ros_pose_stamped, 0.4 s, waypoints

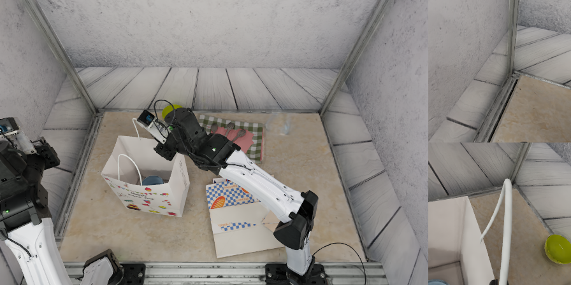R 329 149 373, 53 72 -45, 85 -47 24, 3. L 265 443 420, 86 39 -33, 41 -91 0, 26. Camera -102 -17 959, 57 -1 -82, 0 -100 1
right_pose: {position: {x: 0.3288, y: 0.1486, z: 0.3725}, orientation: {x: -0.701, y: -0.485, z: -0.494, w: 0.172}}
right_gripper: {position: 0.0031}
left_pose: {position: {x: 0.2646, y: 0.4427, z: 0.4196}, orientation: {x: -0.797, y: -0.169, z: -0.567, w: 0.122}}
left_gripper: {position: 0.0255}

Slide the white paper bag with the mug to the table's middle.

right_pose: {position: {x: 0.3069, y: 0.2107, z: 0.3999}, orientation: {x: -0.645, y: -0.480, z: -0.549, w: 0.229}}
right_gripper: {position: 0.0000}
left_gripper: {position: 0.0256}
